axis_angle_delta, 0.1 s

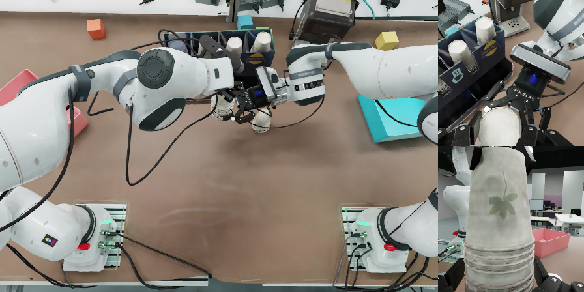R 374 64 240, -29 96 0, 96 29 0, 87. L 383 49 359, 42 -39 -82, -68 -73 0, 50. Camera -34 79 1033, 32 -2 -95, 0 -100 2

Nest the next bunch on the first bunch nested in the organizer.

right position: 0.0 0.0 0.0; rotation: 0.18 0.86 -0.47 0.1; gripper: 4.8
left rotation: 0.15 0.97 -0.16 0.1; gripper: 1.0
